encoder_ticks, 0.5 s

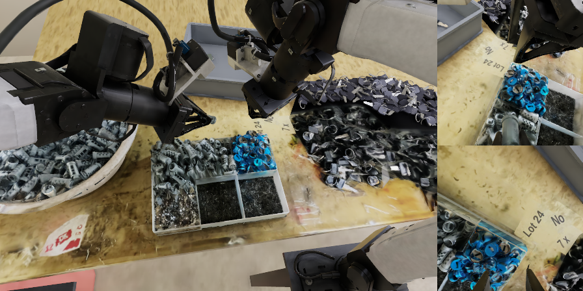R joints 25 93 78 -62 0 -8, 310 -167 138, 22 10 -97, 54 -84 3, 29. L joints -42 95 66 -13 29 6, 282 -52 160, 16 -80 -58, -90 -36 24, 12. Camera 19 -27 523, 49 -11 -87, -13 -99 6
2331,3101,2938,1341,2052,1957,29,1571,3132,2795,1904,2382,2117,12

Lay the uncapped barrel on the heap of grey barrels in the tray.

2187,3378,3236,1422,1970,1583,34,1429,3147,2618,2137,2052,2047,0
